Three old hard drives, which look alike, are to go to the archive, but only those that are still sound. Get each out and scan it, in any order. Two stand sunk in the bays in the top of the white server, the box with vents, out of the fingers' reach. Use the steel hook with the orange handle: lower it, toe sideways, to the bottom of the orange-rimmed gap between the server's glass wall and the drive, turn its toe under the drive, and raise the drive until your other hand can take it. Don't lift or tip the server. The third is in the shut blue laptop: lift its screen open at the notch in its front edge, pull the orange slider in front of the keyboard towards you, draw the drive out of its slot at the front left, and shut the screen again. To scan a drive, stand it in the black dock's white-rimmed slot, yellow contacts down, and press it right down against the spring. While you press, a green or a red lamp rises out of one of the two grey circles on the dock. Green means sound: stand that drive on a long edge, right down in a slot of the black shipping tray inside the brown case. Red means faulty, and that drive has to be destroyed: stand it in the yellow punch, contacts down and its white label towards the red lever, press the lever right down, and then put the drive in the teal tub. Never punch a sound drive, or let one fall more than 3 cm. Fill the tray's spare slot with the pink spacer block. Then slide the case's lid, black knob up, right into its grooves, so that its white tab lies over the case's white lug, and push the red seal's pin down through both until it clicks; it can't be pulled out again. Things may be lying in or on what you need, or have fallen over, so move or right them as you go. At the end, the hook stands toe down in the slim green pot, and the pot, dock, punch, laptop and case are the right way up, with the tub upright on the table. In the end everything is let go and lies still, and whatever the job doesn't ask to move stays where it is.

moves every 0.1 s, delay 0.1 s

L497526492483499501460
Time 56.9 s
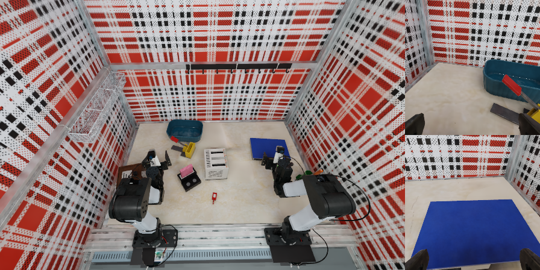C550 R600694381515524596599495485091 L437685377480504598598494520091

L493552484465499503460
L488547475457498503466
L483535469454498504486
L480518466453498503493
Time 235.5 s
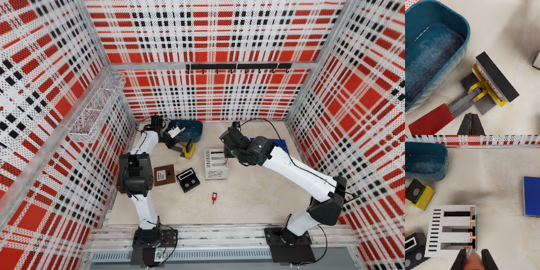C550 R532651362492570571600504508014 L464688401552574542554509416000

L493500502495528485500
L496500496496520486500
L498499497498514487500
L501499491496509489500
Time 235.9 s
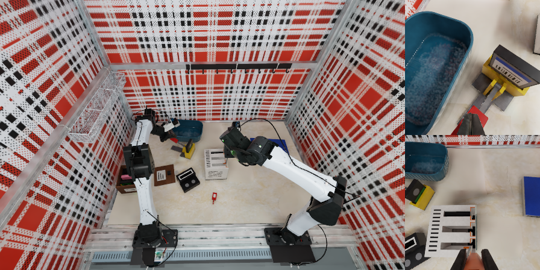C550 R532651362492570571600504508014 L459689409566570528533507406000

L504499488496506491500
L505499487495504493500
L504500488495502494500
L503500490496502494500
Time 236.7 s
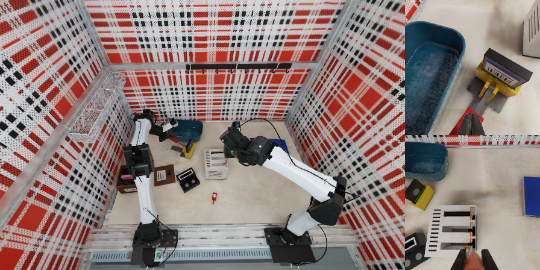C550 R532651362492570571600504508014 L459688408572565523528504404000

L500502499
L500503499
L500503499
L500503500
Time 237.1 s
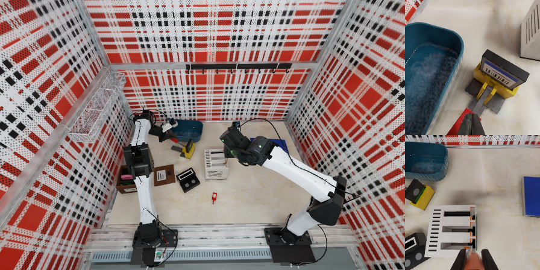C550 R532651362492570571600504508014 L459688407574564523528502404000

hold
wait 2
L495508503
L491515505
L489520506
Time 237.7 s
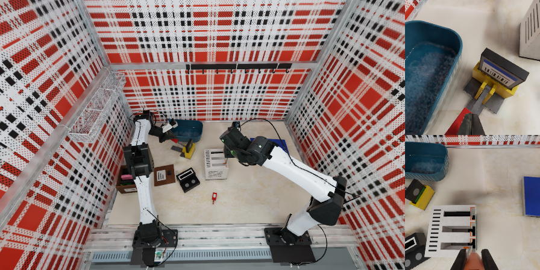C550 R532651362492570571600504508014 L459689407574564522528501404000

L489520506
L491516506
L493513506502501501500
L493513506
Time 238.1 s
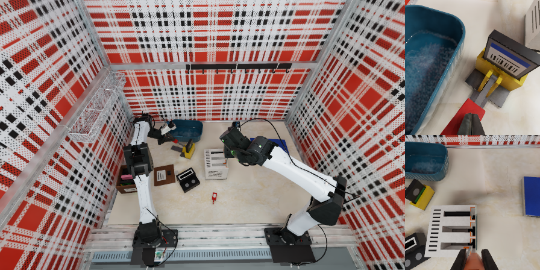C550 R532651362492570571600504508014 L456696408574564521528499404000

L493513506
L493513506502500503500
L492516505501500504500
L492518505501500504500
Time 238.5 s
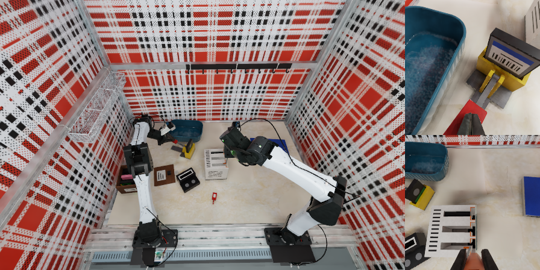C550 R532651362492570571600504508014 L456696408576562521528499404000

L491520505501500504500
L491522506501500505500
L491523505500499505500
L491523505500499505500
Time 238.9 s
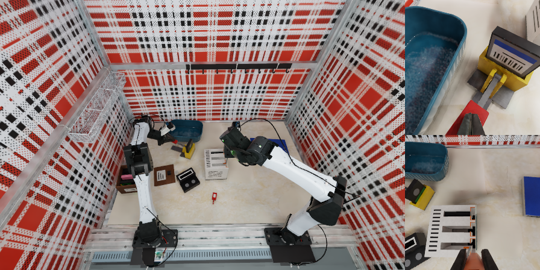C550 R532651362492570571600504508014 L456697409576561522527500404000

L491524504500499505500
L491525503499499505500
L491526502498499506500
L491525502498499506500
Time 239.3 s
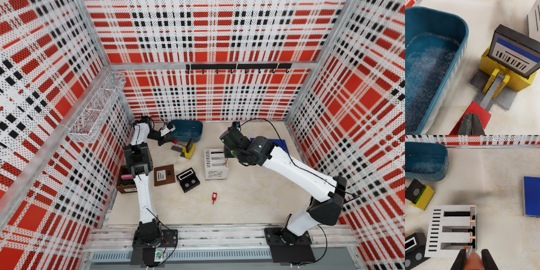C550 R532651362492570571600504508014 L456698409577560522527501404000

L491525502498499507500
L490525502498499507500
L490525501497499507500
L490525501497499507500
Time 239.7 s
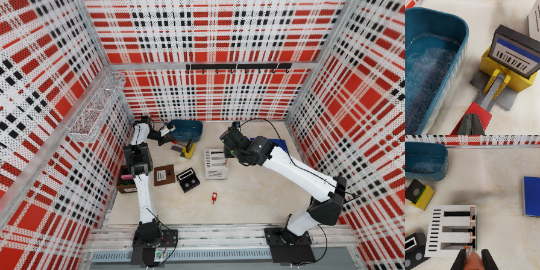C550 R532651362492570571600504508014 L456699410578559523527501404000

L490525501497499507500
L491522501498500507500
L493517500498500507500
L494510499499500506500
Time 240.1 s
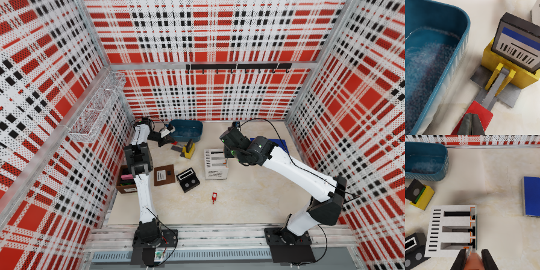C550 R532651362492570571600504508014 L455703410577560522527500404000

L495505499499500505500
L495506499499500505500
L495506499499500505500
L495505499499500505500
L495506499499500505500
L495506499499499505500
L495506499499499505500
L495506499499499505500
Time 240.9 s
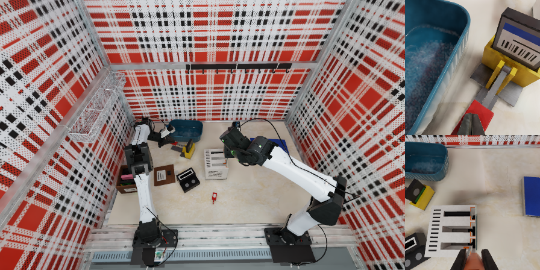C550 R532651362492570571600504508014 L455703410577560522527501404000

L495506499499499505500
L495506499499499505500
L498497497498500504500
L501487494497500504500
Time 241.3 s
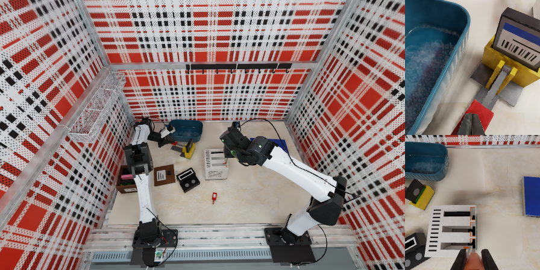C550 R532651362492570571600504508014 L455703410577560522527501404000

L504478493497499504500
L507470492498499504500
L512461490498499502500
L516453488
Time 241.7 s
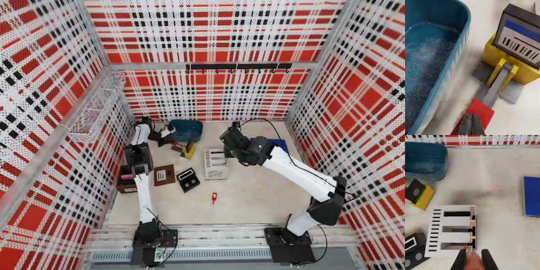C550 R532651362492570571600504508014 L454703410574564522527501404000

L519446487500500499500
L523439489503501497500
L522442491504501496500
L519448493504501495500
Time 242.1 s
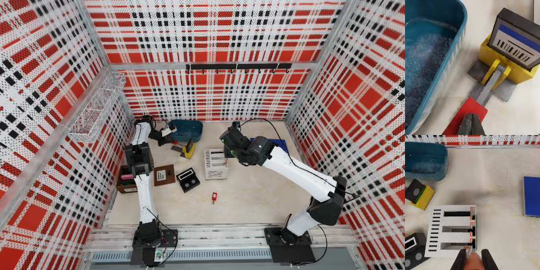C550 R532651362492570571600504508014 L455701408570568520528500404000

L515458492497495499500
L513464491489489502500
L516464489484483507500
L519461489482479510500
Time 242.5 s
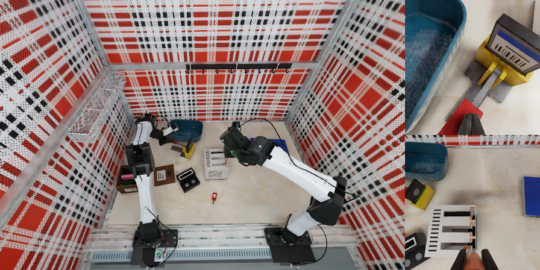C550 R532651362492570571600504508014 L456700407565573518534494406000

L524458488482473514500
L527456488484468517500
L529455487487463517537
L530456487491460517537
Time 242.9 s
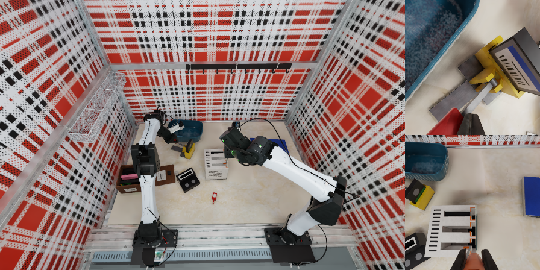C550 R532651362492570571600504508014 L462698405545588515556485419006

L529460485495460515524
L528462486499460513500
L526462488504466509500
L525460490507471506500
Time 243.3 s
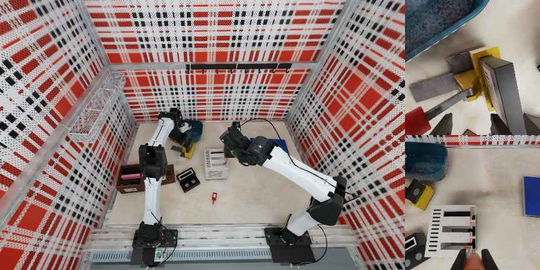C550 R532651362492570571600504508014 L470697400518597515582494444037

L521460492508479501500
L524462492508485497500
L523463493507492494500
L522464494507496492500
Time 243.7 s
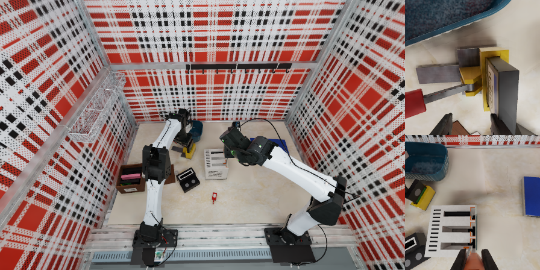C550 R532651362492570571600504508014 L472696399501598519592506462037

L521464494507499491500
L522464494506500490500
L522464494506501490500
L522464494506502490500
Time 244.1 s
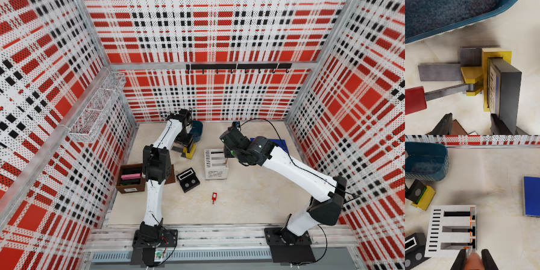C550 R532651362492570571600504508014 L472696399500598520594507465037

L520466495506502490500
L517472496504502491500
L509483498502501494500
L499496501
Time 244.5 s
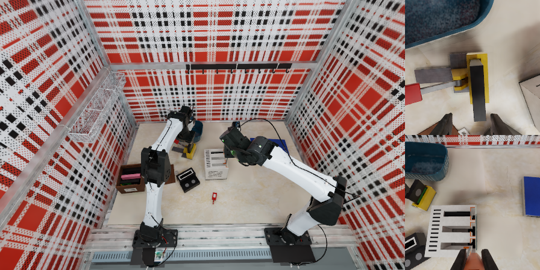C550 R532651362492570571600504508014 L478687397508596525593502464037

L495504500
L495504500
L495504501
L495504501
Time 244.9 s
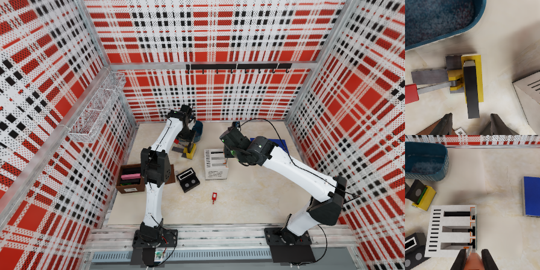C550 R532651362492570571600504508014 L479686397510596525593500463037

L495504501
L496504501
L498503501
L499503501
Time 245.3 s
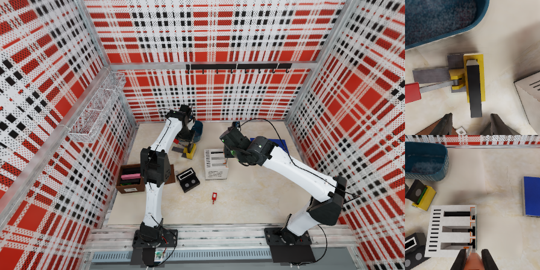C550 R532651362492570571600504508014 L478686397510596525593500464037

L499503500
L500503500
L500503500
L500503500
L500503500
L500503500
L500503500
L501503500
L501502500
L501502501
